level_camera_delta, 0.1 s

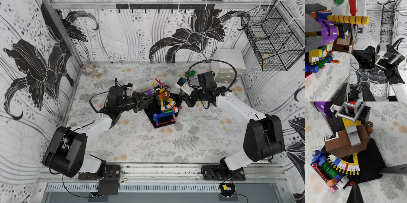R 150 751 476, -59 73 35, 55 4 84, 0. L -17 701 435, 90 23 37, 22 -97 8, 19. Camera 903, -1 86 52, 100 1 0

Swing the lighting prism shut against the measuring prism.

R479503508513487510500 L500500500500500500501
